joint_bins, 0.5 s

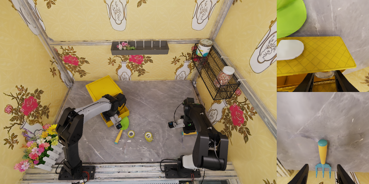R joints -9 81 56 -63 8 -100, 226 -365 84, 0 -14 -99, 100 1 0, 51. L joints -36 112 85 -64 -21 108, 330 148 73, 20 31 -93, -61 78 13, 38. Camera -131 -62 885, 65 0 -76, -1 -100 -2

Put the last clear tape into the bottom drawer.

128 128 128 128 128 128 141 130 132 119 142 128 130 92
